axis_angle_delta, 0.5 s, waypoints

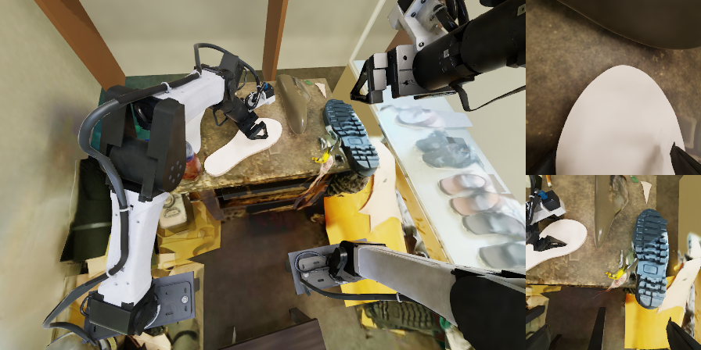R 279 -270 317, 49 0 -87, 4 -100 2, 92. L 448 -98 25, 1 -61 -80, -93 -30 22, 92. Camera 43 6 557, 39 -15 -91, -18 -98 9

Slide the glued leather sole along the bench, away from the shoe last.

right position: 0.0 0.0 0.0
left position: -4.5 -0.4 -0.7; rotation: 0.33 0.38 -0.86 8.0
